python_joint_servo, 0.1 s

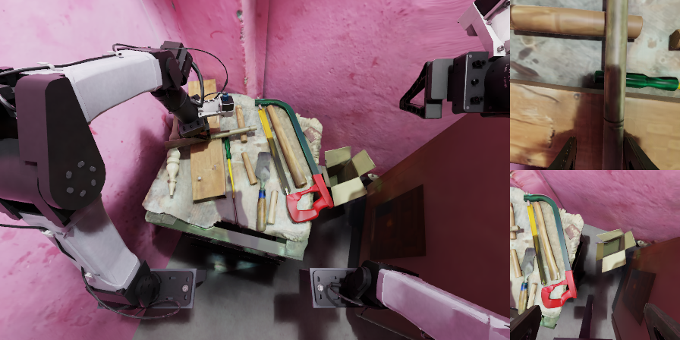R joints -12 77 99 -84 -7 -12, 275 -279 315, 47 3 -88, 3 -100 -2, 92. L joints -9 117 87 -52 14 67, 401 138 57, 9 -26 -96, -97 -24 -2, 43. Camera 54 0 561, 40 -1 -91, 0 -100 1
right.servo_j([-0.215, 1.350, 1.720, -1.472, -0.125, -0.213])
right.gripper.move(0.092)
left.servo_j([-0.149, 2.039, 1.514, -0.916, 0.245, 1.164])
left.gripper.move(0.043)

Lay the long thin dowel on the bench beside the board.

left.servo_j([-0.156, 2.054, 1.483, -0.912, 0.242, 1.157])
left.gripper.move(0.042)
